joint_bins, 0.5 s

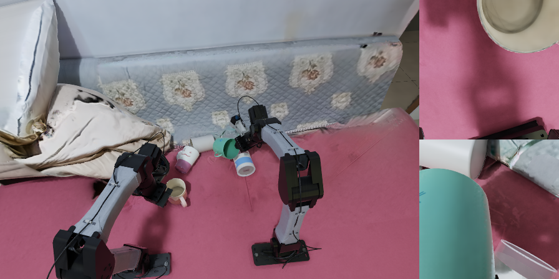R joints 5 107 82 -46 -22 -21, 416 -154 138, 28 41 -87, 52 -82 -22, 6. L joints -17 78 64 -78 0 10, 200 187 178, -3 1 -100, -46 -89 0, 92. Camera -103 -8 952, 57 -3 -82, -9 -100 -3

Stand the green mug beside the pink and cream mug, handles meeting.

146 117 130 91 142 168 0 128 128 129 128 128 128 254
